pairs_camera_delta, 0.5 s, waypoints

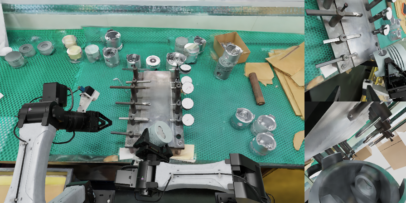R 10 130 687, 11 -67 73, -76 -53 -37, 84. L -164 76 656, 66 15 74, 75 -8 -65, 37. Camera 857, 0 -56 -83

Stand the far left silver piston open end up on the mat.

R: position x=+19 y=-12 z=+36 rotation rx=-1.2 ry=+30.9 rz=-25.3 grip=-42 | L: position x=-10 y=+8 z=+9 rotation rx=-1.2 ry=-4.1 rz=+1.3 grip=+1
